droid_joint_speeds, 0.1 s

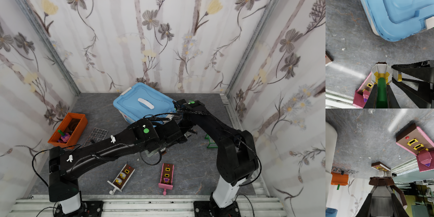R joints 22 104 84 -73 -40 83, 258 -86 152, -28 58 -77, -89 -46 -2, 27. L joints -65 109 109 -74 -20 -92, 231 -41 206, 42 -6 -91, 45 -86 26, 14. Camera -57 -60 803, 63 -1 -77, 0 -100 1

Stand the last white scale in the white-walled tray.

[-0.06, -0.01, 0.21, -0.26, 0.01, -0.08, 0.74, 0.01, 0.00, -0.04, 0.02, 0.01, 0.03, 1.00]
